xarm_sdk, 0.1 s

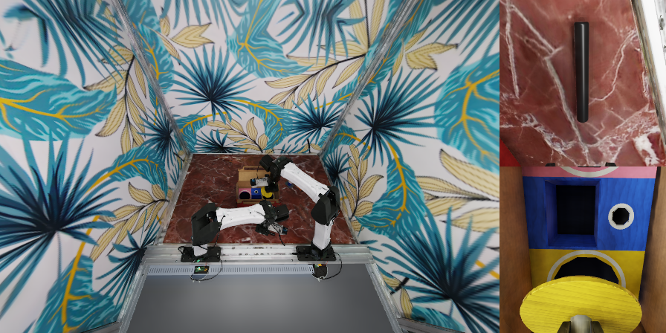R 296 -56 170, 0 13 -99, 100 1 0, 13. L 115 -25 96, 6 -2 -100, -94 35 -7, 30. Camera -105 62 890, 63 -2 -78, -1 -100 2
right.set_servo_cartesian([295.8, -55.9, 169.8, 180.0, -7.7, 90.5])
right.set_gripper_position(117)
left.set_servo_cartesian([114.5, -25.2, 95.9, -176.0, 0.0, -110.4])
left.set_gripper_position(280)

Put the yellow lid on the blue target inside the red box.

right.set_servo_cartesian([301.2, -66.1, 151.5, 179.4, 1.6, 89.7])
right.set_gripper_position(61)
left.set_servo_cartesian([114.5, -25.2, 95.9, -175.9, 0.0, -110.4])
left.set_gripper_position(278)
